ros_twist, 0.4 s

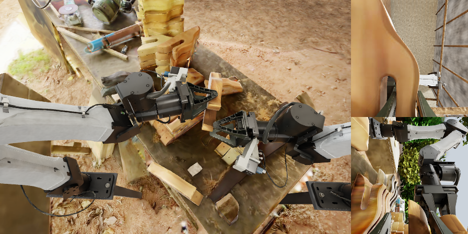R 140 5 155, 0 100 2, -1 -2 100, 52. L 202 23 217, 26 -96 -3, 1 -3 100, 27. Camera -41 99 556, 47 4 -88, 4 -100 -2

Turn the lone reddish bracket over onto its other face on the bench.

right_twist: {linear: {x: 0.035, y: 0.007, z: -0.001}, angular: {x: 0.01, y: -0.01, z: 0.01}}
right_gripper: {position: 0.052}
left_twist: {linear: {x: 0.000, y: 0.000, z: -0.004}, angular: {x: 0.01, y: 0.01, z: 0.00}}
left_gripper: {position: 0.000}
